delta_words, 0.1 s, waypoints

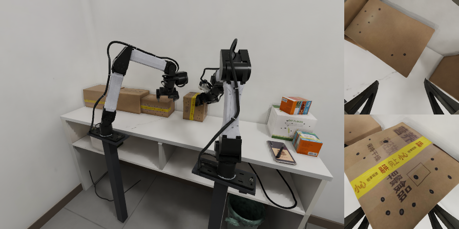R 193 333 948, -35 72 60, 87 1 49, 92. L -37 321 972, -15 83 53, 98 6 18, 92. Camera 451, 0 40 92, 100 0 0

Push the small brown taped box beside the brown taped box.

R left 41 up 1 away 20 cw 2 L left 28 up 31 near 5 tipnear 3 cw 13 open 1
